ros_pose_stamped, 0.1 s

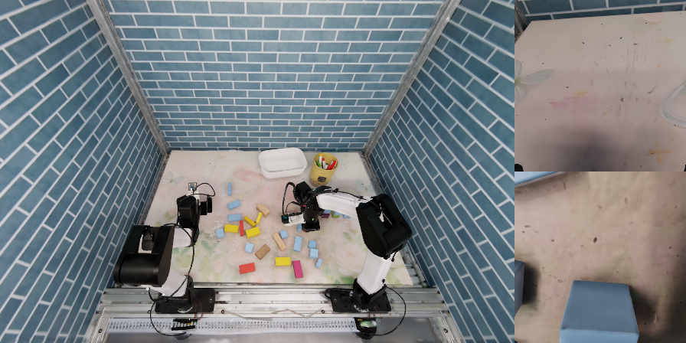R 277 -160 21, -1 -2 -100, 100 0 -1, 29. L 381 320 97, 91 13 -40, 9 -99 -11, 94. Camera -122 62 884, 64 -1 -77, 0 -100 1
right_pose: {position: {x: 0.2773, y: -0.1599, z: 0.0206}, orientation: {x: 0.708, y: 0.706, z: -0.010, w: 0.004}}
right_gripper: {position: 0.0287}
left_pose: {position: {x: 0.3810, y: 0.3203, z: 0.0971}, orientation: {x: -0.837, y: -0.009, z: -0.543, w: 0.071}}
left_gripper: {position: 0.0942}

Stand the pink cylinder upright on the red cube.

right_pose: {position: {x: 0.2806, y: -0.1616, z: 0.0285}, orientation: {x: 0.708, y: 0.706, z: -0.005, w: 0.002}}
right_gripper: {position: 0.0154}
left_pose: {position: {x: 0.3810, y: 0.3206, z: 0.0972}, orientation: {x: -0.837, y: -0.010, z: -0.543, w: 0.072}}
